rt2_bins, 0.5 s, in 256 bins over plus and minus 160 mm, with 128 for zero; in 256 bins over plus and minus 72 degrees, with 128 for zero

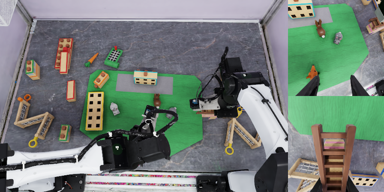R 259 -276 103, 3 0 -100, 100 4 3, 31. L 161 -44 142, 54 -35 -77, -32 -93 19, 52. Camera -1 -28 863, 38 3 -93, 3 -100 -2

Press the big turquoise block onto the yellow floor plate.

0 178 225 187 150 85 124 255 188 191 183 109 163 155 110
